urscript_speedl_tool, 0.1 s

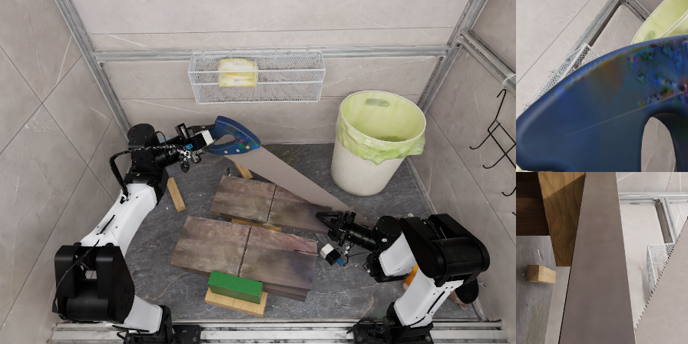R 171 727 427, -88 0 48, 1 -100 1, 19. L -119 489 549, 84 -4 54, 38 75 -54, 27. Camera 876, -1 77 64, 100 2 0

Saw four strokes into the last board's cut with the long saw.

speedl(in_tool([0.000, 0.000, 0.000, 0.00, -0.01, -0.03]), a=5) # right
rq_move(255) # right
speedl(in_tool([0.101, -0.124, -0.013, 0.23, 0.26, -0.29]), a=5) # left
rq_move(255) # left
